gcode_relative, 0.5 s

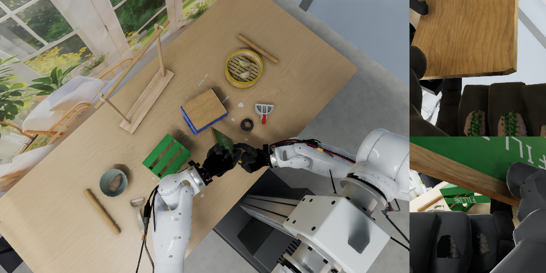R 306 -68 138, 99 -3 15, -10 -88 46, 5, tips 4 -142 172, 6 -168 176, 3 -140 115, 13 -136 104, 23 -130 90. L 288 -27 214, -14 -45 -88, -4 -89 46, 23, tips -26 135 182, -24 179 184, -9 137 114, 2 136 103, 13 133 91. Camera 287 129 1130, 12 -16 -98, -75 -66 1

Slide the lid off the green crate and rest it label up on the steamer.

T1 G91 G1 X3.6 Y-11.3 Z3.8 A-2.0 B0.7 C-0.9 S0.0
T2 G91 G1 X6.8 Y20.9 Z39.9 A0.0 B0.0 C0.0 S26.4
